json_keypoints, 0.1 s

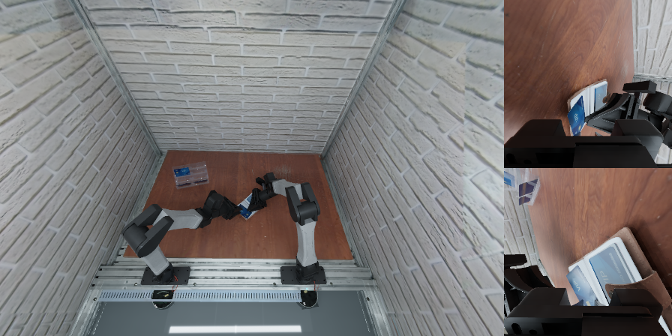R 310 -66 26, -11 76 -64, 5 -64 -77, 19. L 290 -12 59, 54 -58 -61, 41 -45 79, 23. Camera -118 -52 935, 62 -2 -78, -1 -100 2
{"right": {"points": [322.7, -157.5, 102.8, 309.1, -53.9, 40.8, 310.9, -78.7, 11.0]}, "left": {"points": [225.7, 57.9, 131.7, 299.2, -21.8, 75.9, 281.5, -2.1, 41.4]}}

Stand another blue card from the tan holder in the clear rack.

{"right": {"points": [322.9, -157.4, 103.0, 309.3, -53.5, 41.3, 311.2, -78.8, 10.9]}, "left": {"points": [223.1, 63.2, 108.2, 293.6, -12.6, 43.8, 273.7, 8.6, 11.6]}}
